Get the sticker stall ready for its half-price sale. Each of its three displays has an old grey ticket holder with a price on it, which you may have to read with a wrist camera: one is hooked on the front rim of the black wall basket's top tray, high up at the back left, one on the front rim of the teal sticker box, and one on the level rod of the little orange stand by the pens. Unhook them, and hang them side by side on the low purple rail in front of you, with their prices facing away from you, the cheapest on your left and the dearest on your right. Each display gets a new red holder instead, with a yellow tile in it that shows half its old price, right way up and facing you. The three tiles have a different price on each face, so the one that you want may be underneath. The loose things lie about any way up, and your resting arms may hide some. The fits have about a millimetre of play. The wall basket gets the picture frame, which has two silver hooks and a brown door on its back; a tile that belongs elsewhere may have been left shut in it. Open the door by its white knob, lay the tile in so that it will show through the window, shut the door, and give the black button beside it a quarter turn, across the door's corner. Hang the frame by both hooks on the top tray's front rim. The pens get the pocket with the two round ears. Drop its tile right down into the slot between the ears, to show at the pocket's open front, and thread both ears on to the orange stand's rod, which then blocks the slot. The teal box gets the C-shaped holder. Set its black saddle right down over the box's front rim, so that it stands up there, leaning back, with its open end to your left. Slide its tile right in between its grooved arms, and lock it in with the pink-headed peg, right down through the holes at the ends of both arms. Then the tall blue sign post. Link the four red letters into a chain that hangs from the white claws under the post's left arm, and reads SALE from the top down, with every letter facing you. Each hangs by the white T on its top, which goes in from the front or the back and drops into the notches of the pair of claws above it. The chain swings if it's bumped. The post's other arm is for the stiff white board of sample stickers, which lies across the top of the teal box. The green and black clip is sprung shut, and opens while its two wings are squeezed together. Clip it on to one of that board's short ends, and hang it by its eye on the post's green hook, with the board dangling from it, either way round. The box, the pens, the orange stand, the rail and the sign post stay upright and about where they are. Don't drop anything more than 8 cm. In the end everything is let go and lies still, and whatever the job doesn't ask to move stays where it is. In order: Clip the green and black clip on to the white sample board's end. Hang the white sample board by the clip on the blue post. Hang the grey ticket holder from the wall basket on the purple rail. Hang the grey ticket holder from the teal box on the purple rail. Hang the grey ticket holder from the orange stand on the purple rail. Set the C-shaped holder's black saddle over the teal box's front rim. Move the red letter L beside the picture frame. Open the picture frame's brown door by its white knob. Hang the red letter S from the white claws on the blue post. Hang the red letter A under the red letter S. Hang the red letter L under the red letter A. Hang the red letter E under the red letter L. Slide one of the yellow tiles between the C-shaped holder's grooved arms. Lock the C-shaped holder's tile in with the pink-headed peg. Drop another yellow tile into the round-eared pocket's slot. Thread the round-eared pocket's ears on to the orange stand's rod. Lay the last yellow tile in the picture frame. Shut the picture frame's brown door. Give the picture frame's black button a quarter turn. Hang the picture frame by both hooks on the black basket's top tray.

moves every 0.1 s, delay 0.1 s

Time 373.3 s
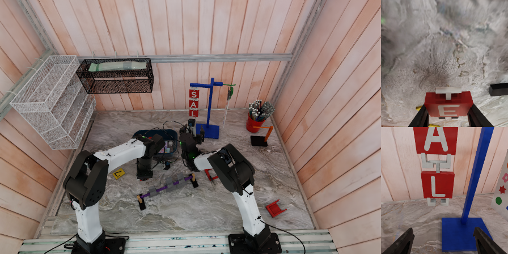C551 R508692406517511598598498483075 L447715349477597500520505402046

R522492460489506510500 L526481524512492486500
R516489470493505509500 L521484520510493488500
R517495470491505508500 L521484520510493488500
R520503466489506507500 L522485519510492488500
R524508458486506507500 L525481523512491486500
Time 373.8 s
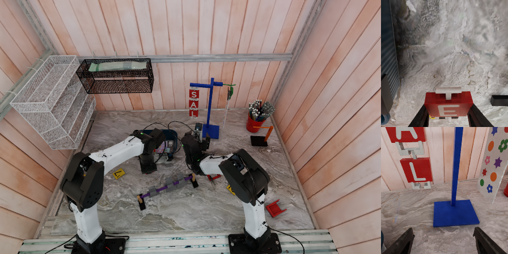C551 R514692394520525595598504478075 L453710356487599510529513405046

R516501468490505506500 L521484520510493488500
R517501469489506507500 L522481522511493487500
R518505465486506508500 L525478524513492486500
R520508462485506507500 L525478524513492486500
R522508459483506509500 L529472529515490483500
